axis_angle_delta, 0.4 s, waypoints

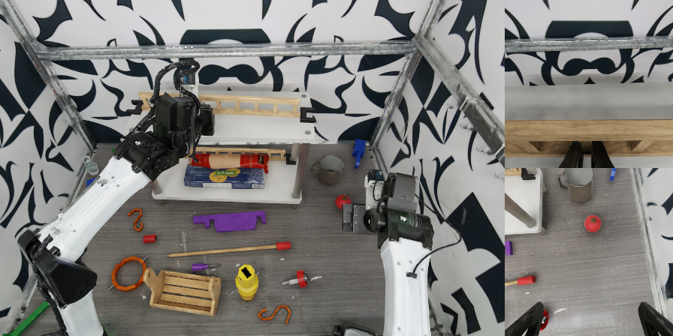R 271 -363 227, 57 -6 -82, -10 -100 1, 92. L 478 45 415, 96 -11 -26, -11 -99 2, 10. Camera -110 -83 889, 63 0 -77, -1 -100 -1

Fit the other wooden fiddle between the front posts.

right position: 0.0 0.0 0.0; rotation: -0.59 0.02 0.81 0.5; gripper: 9.2
left position: 1.2 -0.6 -0.2; rotation: 0.53 0.83 -0.19 1.2; gripper: 0.0
